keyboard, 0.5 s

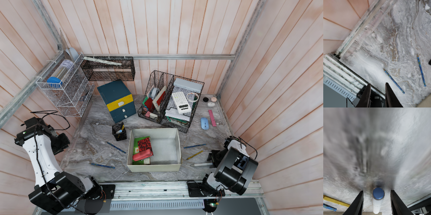R 303 871 262, -32 95 -3, 10 0 -99, 41. L -513 684 287, -16 97 20, 76 -1 65, 22. Camera 886, 0 77 63, 100 0 0

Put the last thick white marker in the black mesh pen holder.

R> d1 r1 w1 x41 L> x1
